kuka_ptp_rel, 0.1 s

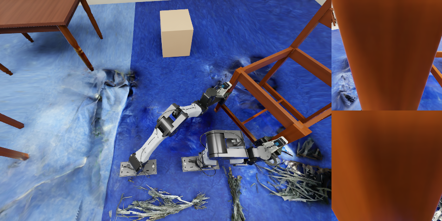R joints -94 83 15 67 -27 -1, 47 -542 251, 38 -93 -2, -93 -38 1, 50. L joints -54 142 102 37 11 1, 383 -400 238, 43 -90 -5, -90 -43 0, 28. Camera -122 10 957, 49 -2 -87, -7 -100 -2

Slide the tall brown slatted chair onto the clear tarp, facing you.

R: PTP_REL {A1 0.41, A2 -0.31, A3 -0.27, A4 -0.02, A5 -0.32, A6 0.05}
R: GRIP(11.0)
L: PTP_REL {A1 0.28, A2 -0.72, A3 -1.32, A4 0.57, A5 -0.36, A6 -0.04}
L: GRIP(0.0)
